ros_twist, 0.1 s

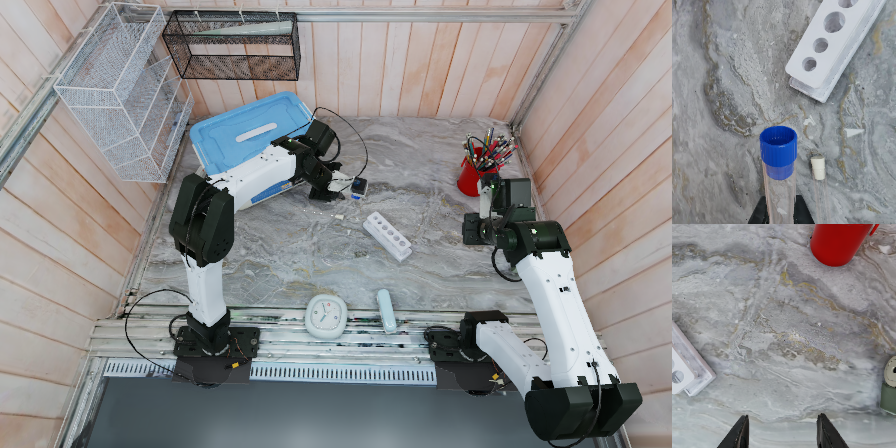R 226 -296 187, 58 0 -81, -1 -100 0, 39. L 361 9 119, 15 -50 -85, -91 27 -32, 14. Camera -193 0 880, 52 3 -86, 2 -100 -1

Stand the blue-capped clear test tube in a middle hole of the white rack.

right_twist: {linear: {x: 0.000, y: 0.000, z: 0.000}, angular: {x: 0.00, y: 0.00, z: 0.00}}
right_gripper: {position: 0.039}
left_twist: {linear: {x: -0.063, y: -0.062, z: 0.086}, angular: {x: -0.71, y: 0.08, z: 0.10}}
left_gripper: {position: 0.007}
